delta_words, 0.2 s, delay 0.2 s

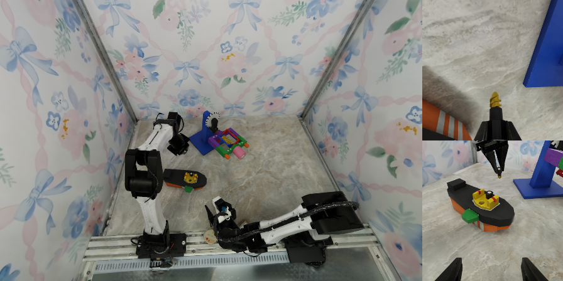R 14 732 242, -50 26 83, 85 0 52, 55. L -133 745 520, 22 96 17, 61 -27 74, 16. Camera 859, 1 78 62, 100 -1 0

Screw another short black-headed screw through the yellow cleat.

R right 0 open 1 L right 20 up 29 near 81 tipnear 13 ccw 7 tipright 6 close 16
